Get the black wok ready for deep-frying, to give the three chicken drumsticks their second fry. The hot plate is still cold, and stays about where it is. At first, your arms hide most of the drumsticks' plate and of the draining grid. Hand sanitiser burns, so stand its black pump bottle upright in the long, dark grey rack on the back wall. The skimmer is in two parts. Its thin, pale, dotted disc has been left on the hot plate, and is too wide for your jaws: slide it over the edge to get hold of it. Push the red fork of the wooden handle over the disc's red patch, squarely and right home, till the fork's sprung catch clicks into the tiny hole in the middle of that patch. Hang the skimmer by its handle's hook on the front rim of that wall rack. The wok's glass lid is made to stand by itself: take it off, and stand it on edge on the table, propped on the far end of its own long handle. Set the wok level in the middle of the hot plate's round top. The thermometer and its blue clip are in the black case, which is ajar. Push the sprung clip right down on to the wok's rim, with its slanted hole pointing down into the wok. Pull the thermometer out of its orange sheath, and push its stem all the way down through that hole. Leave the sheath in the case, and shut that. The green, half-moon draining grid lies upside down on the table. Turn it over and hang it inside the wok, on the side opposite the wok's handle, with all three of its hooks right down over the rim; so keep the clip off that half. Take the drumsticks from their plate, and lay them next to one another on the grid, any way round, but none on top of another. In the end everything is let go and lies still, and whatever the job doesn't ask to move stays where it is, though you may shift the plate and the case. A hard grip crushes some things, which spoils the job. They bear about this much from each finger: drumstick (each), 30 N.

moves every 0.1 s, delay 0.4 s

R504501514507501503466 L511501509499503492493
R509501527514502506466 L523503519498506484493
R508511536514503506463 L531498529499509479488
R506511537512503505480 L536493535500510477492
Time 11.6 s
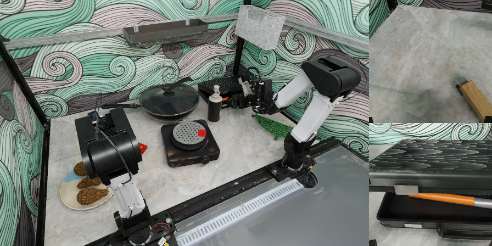C539 R560644467466540585592494539092 L410640400443546568577502564092

R498497531512501504490 L530497526499508480500
R492484534513500504500 L531500525498509479492
R488483534511500503500 L532502526497509478492
R489490530507500502500 L530499527498509480495
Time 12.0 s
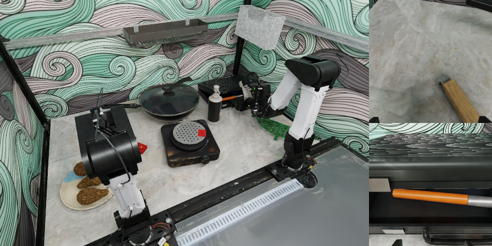C539 R563653473469538587593495536045 L415639406452553570580494559080

R493496519504500501500 L532494530499509480492
R497498508 L533493530499510480492
R499499503 L531493529499509481500
R500499503 L533492530500510480492
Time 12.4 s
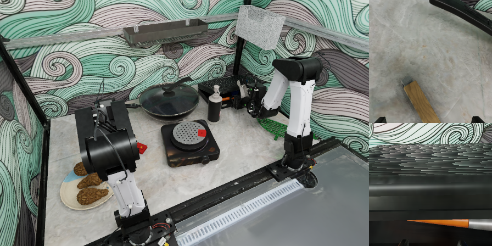C539 R560653485468529590594496534040 L424637416471561574582477552071

R500499503 L534491530500510479492
R500499502 L532492528499510481500
R499498502 L533490530500510480492
R499498502 L535489531499510479492
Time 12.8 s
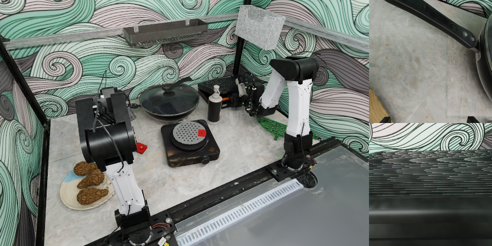C539 R560653486468528591594496534040 L430635425486564576582464545061

R499498502 L533491528499510480495
L534490529499510480492
L535490529499511479492
L532490527499510481500
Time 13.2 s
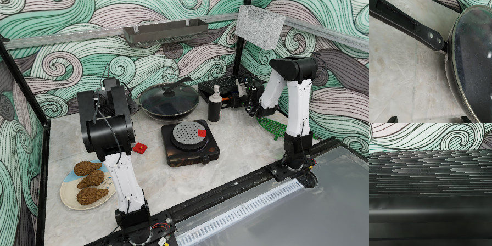C539 R559653487468527591594496534040 L439632436506564576577448537048

L534489528500511480492
L534489526499511480492
L533489526499510480500
L525493517499508485500
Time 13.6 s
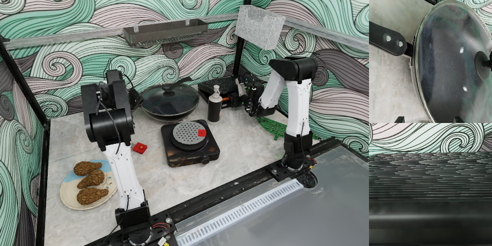C539 R559653487468527591594495534040 L446629445522562576570436532040

L521494514499507488492
L517495513499506491492
L516494516500505492500
L516496514500505493500
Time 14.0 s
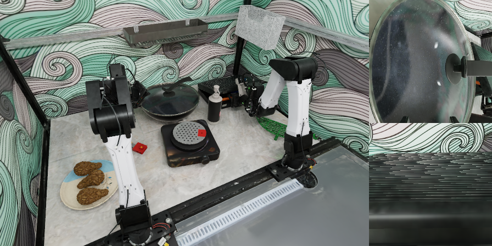C539 R559653487468527591594495534040 L453626454538556574561425526033

L515498511500505493500
L513498510500504494500
L511498510500504495500
L511497510501504495500
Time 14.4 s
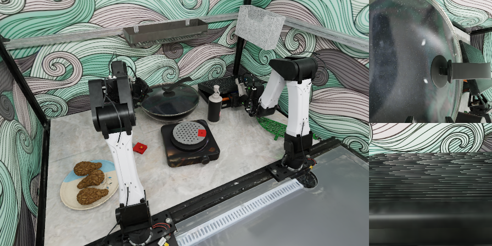C539 R559653487468527591594495534040 L457625458545553572556420523025

L512496511501504495500
L511498508500504496500
L509498506500503497500
L508499504500503498500
